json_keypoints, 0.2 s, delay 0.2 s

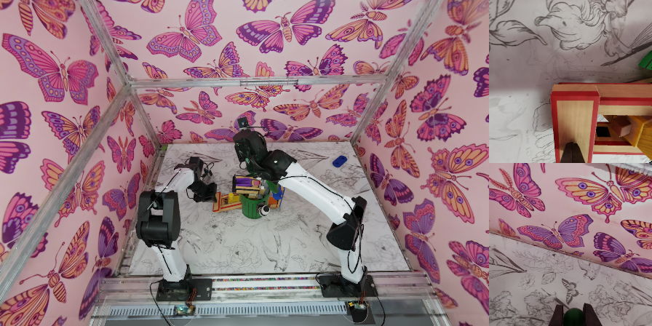R 430 54 351, 93 9 -37, 17 -96 21, 16. L 341 209 61, 0 -41 -91, -1 -91 41, 0. Camera -105 73 888, 62 0 -78, -2 -100 -1
{"right": {"points": [318.7, 43.5, 395.3, 426.5, 71.4, 347.1, 432.9, 36.3, 354.8]}, "left": {"points": [341.3, 259.0, 169.9, 341.4, 200.2, 64.8, 341.6, 218.4, 56.5]}}

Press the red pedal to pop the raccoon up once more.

{"right": {"points": [279.0, 73.4, 361.8, 382.7, 97.5, 303.7, 389.7, 65.4, 313.0]}, "left": {"points": [340.6, 259.5, 166.1, 338.8, 201.2, 60.8, 338.9, 219.4, 52.6]}}
